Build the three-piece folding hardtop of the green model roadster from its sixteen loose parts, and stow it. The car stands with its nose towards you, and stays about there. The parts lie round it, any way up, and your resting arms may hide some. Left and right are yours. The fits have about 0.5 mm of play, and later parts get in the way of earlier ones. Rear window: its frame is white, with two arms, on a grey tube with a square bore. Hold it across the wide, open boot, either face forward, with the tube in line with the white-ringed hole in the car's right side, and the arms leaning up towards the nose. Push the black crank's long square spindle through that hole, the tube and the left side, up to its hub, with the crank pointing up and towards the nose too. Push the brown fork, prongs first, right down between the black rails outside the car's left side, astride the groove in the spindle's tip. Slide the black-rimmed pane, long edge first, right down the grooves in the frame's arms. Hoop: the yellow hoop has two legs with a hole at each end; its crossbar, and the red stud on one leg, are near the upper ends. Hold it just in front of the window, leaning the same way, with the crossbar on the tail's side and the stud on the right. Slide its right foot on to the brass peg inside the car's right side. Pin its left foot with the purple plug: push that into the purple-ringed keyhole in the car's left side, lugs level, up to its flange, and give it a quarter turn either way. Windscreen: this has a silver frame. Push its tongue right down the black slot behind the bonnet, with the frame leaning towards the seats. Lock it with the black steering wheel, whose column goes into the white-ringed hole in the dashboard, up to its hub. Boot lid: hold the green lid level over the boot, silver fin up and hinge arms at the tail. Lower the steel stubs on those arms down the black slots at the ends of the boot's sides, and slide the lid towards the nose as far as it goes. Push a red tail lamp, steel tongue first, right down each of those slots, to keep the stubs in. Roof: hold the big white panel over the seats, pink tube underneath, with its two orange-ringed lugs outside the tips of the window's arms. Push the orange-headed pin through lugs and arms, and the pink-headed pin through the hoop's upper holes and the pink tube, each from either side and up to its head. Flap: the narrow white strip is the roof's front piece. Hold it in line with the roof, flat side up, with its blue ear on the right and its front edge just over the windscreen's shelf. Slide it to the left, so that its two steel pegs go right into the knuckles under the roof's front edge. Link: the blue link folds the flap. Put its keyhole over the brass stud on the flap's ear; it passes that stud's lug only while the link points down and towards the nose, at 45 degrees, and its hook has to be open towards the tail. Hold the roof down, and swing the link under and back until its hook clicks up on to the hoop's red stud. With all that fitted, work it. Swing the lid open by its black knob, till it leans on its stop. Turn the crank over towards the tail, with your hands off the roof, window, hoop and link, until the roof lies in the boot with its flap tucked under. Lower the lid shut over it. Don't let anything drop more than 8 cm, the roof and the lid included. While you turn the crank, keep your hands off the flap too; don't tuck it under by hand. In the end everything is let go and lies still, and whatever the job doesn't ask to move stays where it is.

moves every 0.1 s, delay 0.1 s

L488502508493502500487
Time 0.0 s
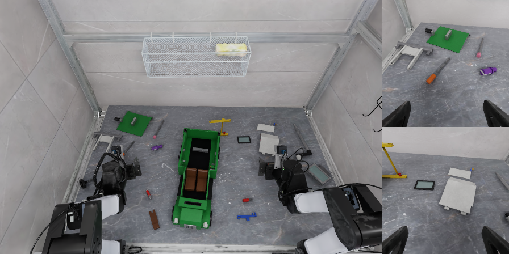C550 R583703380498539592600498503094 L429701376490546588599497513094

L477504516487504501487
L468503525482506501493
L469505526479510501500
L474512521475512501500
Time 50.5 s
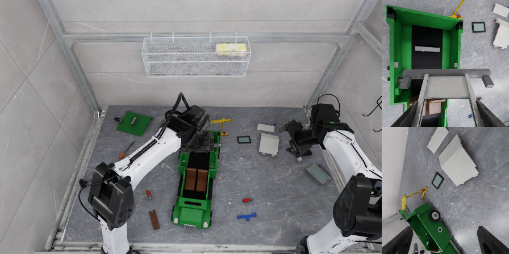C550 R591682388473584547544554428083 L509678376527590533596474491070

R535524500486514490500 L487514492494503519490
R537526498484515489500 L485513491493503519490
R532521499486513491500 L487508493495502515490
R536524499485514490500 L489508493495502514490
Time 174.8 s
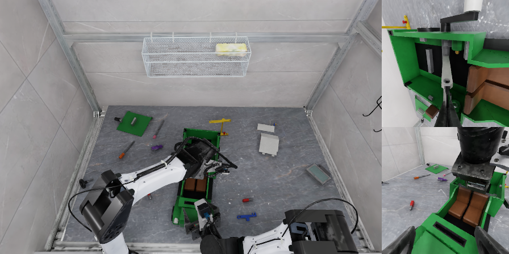C550 R501691327459517589591502541076 L505692371509582556490557418003

L498509502
L498509502
L498509502
L498509502
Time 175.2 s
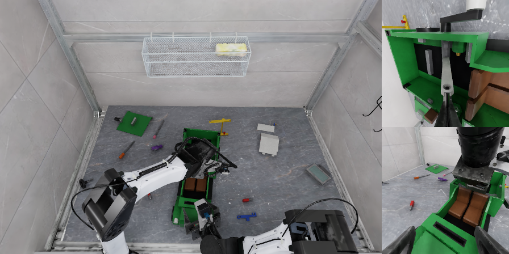C550 R501691327459517590591502541076 L505694372509582556490557418003

L498509503
L498509503
L497509502
L496510500498500503497
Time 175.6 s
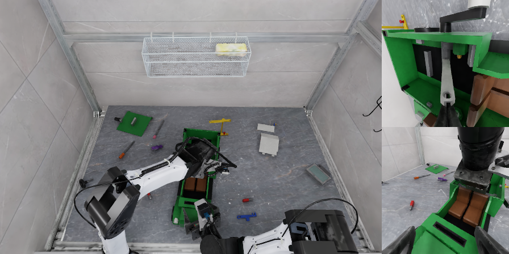C550 R501691327459517590591502541076 L506695373509582556490557418003

L495512500498499503497
L495512500498499503497
L495512500497499503497
L495512500497499503497
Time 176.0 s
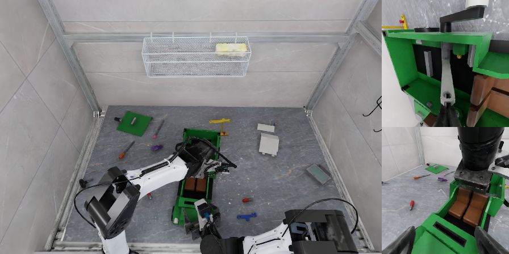C550 R501691327459517589591502541076 L506695373509582556490557418003

L496509500498499503497
L497506500499500502497
L497506500
L498504501
L500501502500500501497
L500501502
L500501502
L500501502
L500501502
L500501502
L500501502
hold
L500501501
R506492512499499499460 L500501501500500500514
R511484523498497498460 L500502501500500500512
R515478531497495497476 L500501501500500500509
R513488525498495496495 L500497500
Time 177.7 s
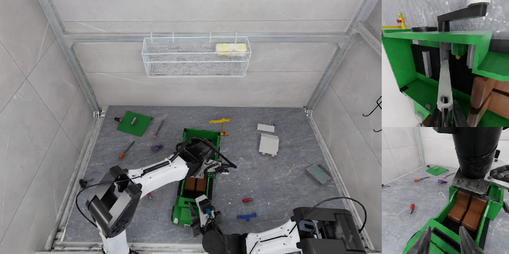C550 R503684333459517589591506541035 L505697374508583555489556418015

R505504510498494493500 L501495500
R500517499498494491500 L501495500
R499518497499496492500 L502494498
R501515498499497494500 L503492496
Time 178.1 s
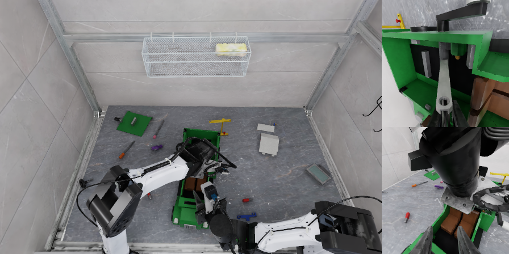C550 R505682336457518588590505543033 L505697374508583556489556418015

R501513499499498495500 L502486492
R501513499499498495500 L501479488
R501513499499498496500 L499473484
R501512499499498496500 L499465482
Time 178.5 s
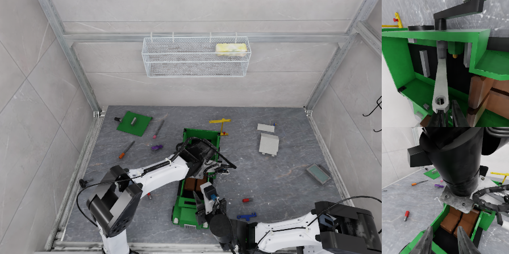C550 R505682336457519588590504543033 L505697373506584555488555417015

R501512499499498496500 L500460480502500497500
R501512499499498496500 L499460479502499497500
R501512500499498496500 L484467486499494493500
R501512500499498496500 L469473493497488488500
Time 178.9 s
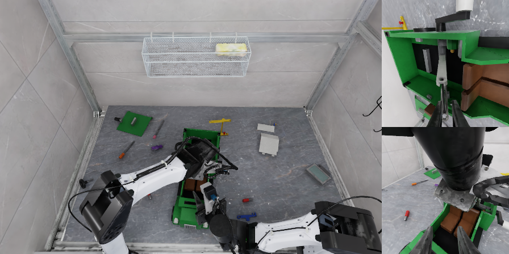C550 R505683336456519588590504544033 L504690368508583555488555417015

R501510500500499496500 L471479496496488488500
R507505513499497496500 L468486496495488488500
R514500526498495495500 L474492492494490488500
R518495536497493494500 L473494490492490487500
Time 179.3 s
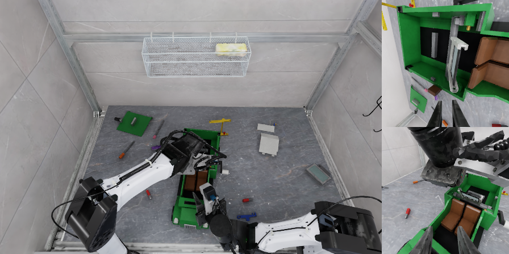C550 R506684339455521587589502545033 L494686370509584553504553416015

R518490538496492495500 L471491491493489486500
R514493534496488494500 L472489493493488485500
R511498532495487493500 L473490491493489485500
R510500532495486493500 L474491490493489485500
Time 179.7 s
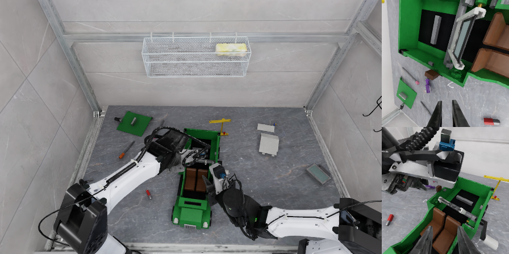C550 R515681353454526585588501547033 L483685371512586550521547414015

R507497532495485495500 L474492490493490485500
R507495533496485496500 L475492489493490485500
R507496533496485496500 L476491490493490485500
R507499533496485496500 L476491490493490485500
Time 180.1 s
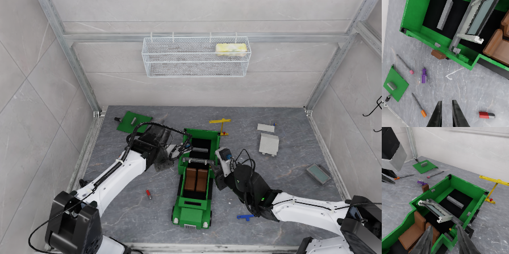C550 R522680366450533580585499553033 L472684372516587547537539415015

R507504533495485496500 L477491489493490485500
R507511533494485495500 L477491489492490485500
R508513533495485495500 L478491488492491484500
R508513533495486495500 L479491489493491484500
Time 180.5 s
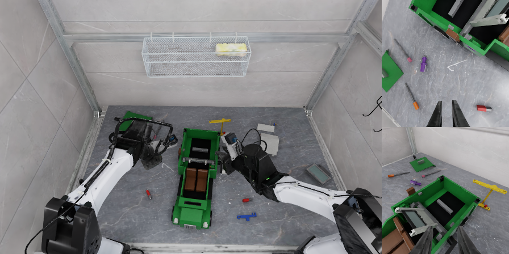C550 R528681379445539574580499560033 L462684372520588543551528419015

R509514533495486496500 L480488491494491484500
R509516533496486496500 L482486492495491484500
R511518533496487497500 L482485493495491484500
R511521531495487497500 L483483494495491484500
